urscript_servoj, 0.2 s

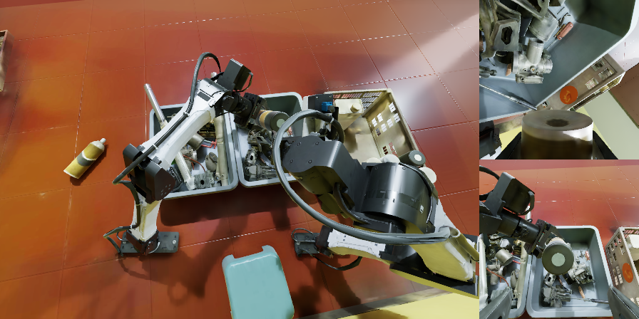R joints 64 78 111 -81 46 39, 222 -122 428, 85 12 -51, 13 -99 -2, 87. L joints -36 126 127 -55 33 -101, 389 -85 226, 9 -73 -68, 79 -37 49, 57. Camera 6 4 818, 37 -2 -93, 1 -100 2
servoj([1.1240, 1.3538, 1.9398, -1.4127, 0.8092, 0.6796]) # right
rq_move(14) # right
servoj([-0.6290, 2.2064, 2.2176, -0.9643, 0.5776, -1.7591]) # left
rq_move(96) # left

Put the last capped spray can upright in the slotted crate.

servoj([1.0880, 1.3645, 1.8818, -1.3529, 0.7432, 0.6283]) # right
rq_move(13) # right
servoj([-0.6275, 2.1820, 2.2440, -0.9432, 0.5906, -1.7691]) # left
rq_move(209) # left
